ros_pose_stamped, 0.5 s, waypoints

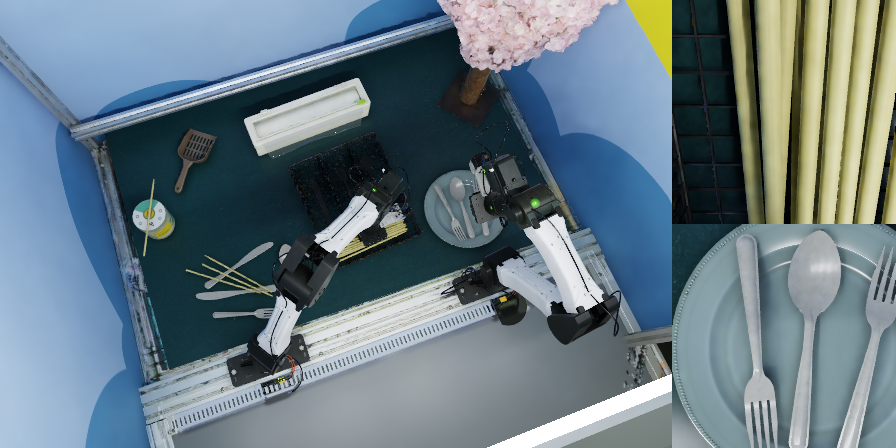R 164 -293 189, 39 0 -92, 0 -100 0, 22. L 224 -35 31, 0 2 -100, -100 -7 0, 15. Camera -124 168 1364, 28 -10 -95, -33 -94 0
right_pose: {position: {x: 0.1639, y: -0.2932, z: 0.1894}, orientation: {x: 0.980, y: 0.000, z: 0.197, w: 0.002}}
right_gripper: {position: 0.0224}
left_pose: {position: {x: 0.2239, y: -0.0349, z: 0.0308}, orientation: {x: -0.731, y: 0.682, z: 0.006, w: 0.006}}
left_gripper: {position: 0.0150}

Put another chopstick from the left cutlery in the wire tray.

right_pose: {position: {x: 0.1641, y: -0.2928, z: 0.1896}, orientation: {x: 0.980, y: 0.004, z: 0.198, w: -0.002}}
right_gripper: {position: 0.0231}
left_pose: {position: {x: 0.2252, y: -0.0311, z: 0.0727}, orientation: {x: -0.732, y: 0.682, z: 0.008, w: 0.004}}
left_gripper: {position: 0.0146}
